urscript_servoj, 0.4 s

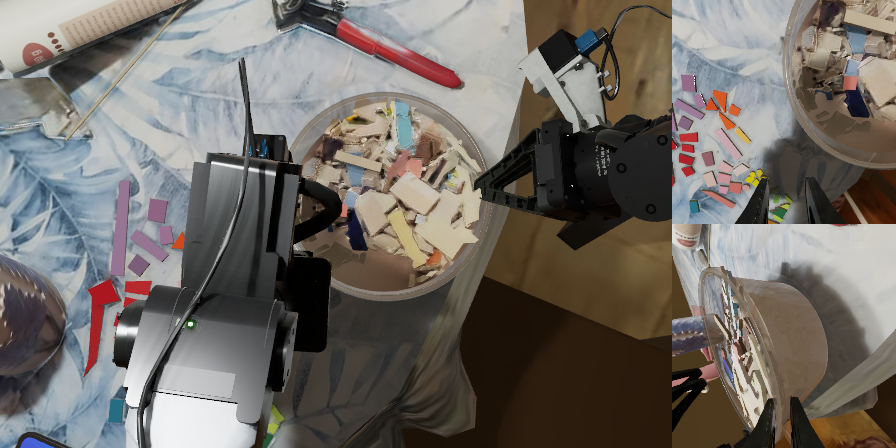R joints 74 66 23 -3 23 111, 146 -137 75, 56 52 -65, -47 -45 -76, 13. L joints -57 110 91 -57 1 -5, 228 45 109, 12 -22 -97, -79 -61 4, 27. Camera 136 70 807, 12 -13 -98, -76 -66 0
servoj([1.2829, 1.1437, 0.4083, -0.0482, 0.4003, 1.9309]) # right
rq_move(220) # right
servoj([-0.9915, 1.9211, 1.5953, -0.9940, 0.0145, -0.0806]) # left
rq_move(180) # left

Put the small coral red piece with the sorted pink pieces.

rq_move(230) # right
servoj([-1.0986, 2.0444, 1.6965, -0.7874, -0.0302, -0.0915]) # left
rq_move(177) # left
